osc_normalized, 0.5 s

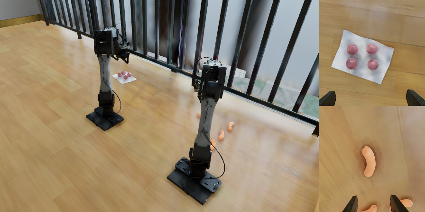R 364 -116 97, 2 1 -100, 95 -31 2, 44. L 351 582 160, 39 5 -92, 15 -99 0, 92. Camera -545 -564 788, 61 54 -58, 67 -75 1

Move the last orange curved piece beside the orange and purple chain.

[-0.005, -0.003, 0.000, -0.002, 0.005, -0.002, 0.05, 0.000, 0.000, 0.000, 0.000, 0.000, 0.000, -1.00]
